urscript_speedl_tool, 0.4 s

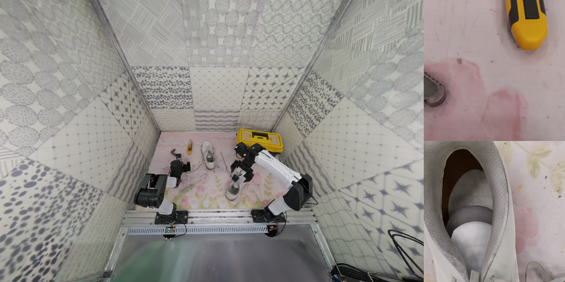R 179 733 302, -23 96 -19, -74 -4 67, 91. L -222 862 464, 3 54 84, 100 -6 0, 91. Camera 913, 1 78 63, 100 -1 0

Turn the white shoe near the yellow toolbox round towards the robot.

speedl(in_tool([0.021, -0.001, 0.005, 0.06, -0.09, -0.22]), a=5) # right
rq_move(0) # right
speedl(in_tool([0.000, 0.000, 0.000, 0.00, 0.00, 0.00]), a=5) # left
rq_move(0) # left
